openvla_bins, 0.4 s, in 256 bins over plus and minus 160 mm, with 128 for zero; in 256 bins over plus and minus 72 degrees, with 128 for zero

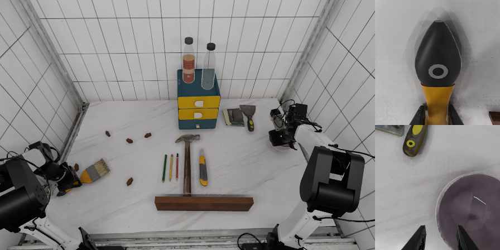R 388 59 884, 4 18 98, 97 -22 0, 36. L -459 238 834, 16 51 84, -65 -59 48, 23. Camera 805, 0 -64 -77

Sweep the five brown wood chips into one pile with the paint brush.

128 128 128 128 128 128 99 140 97 95 122 127 140 0
